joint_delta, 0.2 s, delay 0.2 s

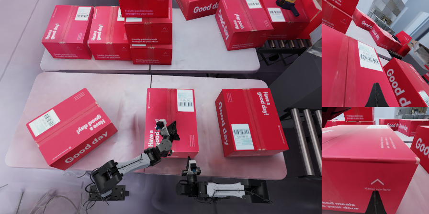R joints 87 57 12 -12 80 57, 173 -170 137, 99 5 -15, 5 -100 -1, 0. L joints -60 103 64 32 -37 -41, 346 -87 254, 92 -39 -10, -26 -76 59, 0. Camera -17 0 1248, 42 -1 -91, -1 -100 1

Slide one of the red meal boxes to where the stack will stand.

R494496503480518495500 L379467445547367547500
